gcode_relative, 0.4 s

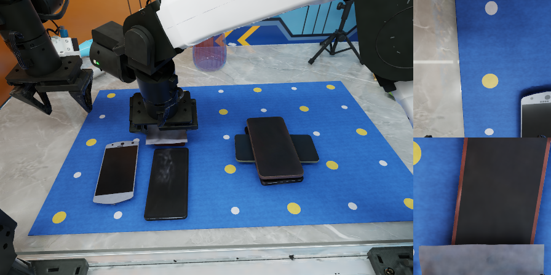R 281 108 41, 35 8 -93, 7 -100 -5, 78. L 285 289 106, 7 0 -100, 0 -100 0, 76. Camera -108 26 392, 72 0 -70, -3 -100 -3

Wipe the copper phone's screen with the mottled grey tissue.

T1 G91 G1 X0.1 Y-0.7 Z-0.2 A-0.3 B0.3 C0.0 S66.6
T2 G91 G1 X0.0 Y0.0 Z0.0 A0.0 B0.0 C0.0 S74.8
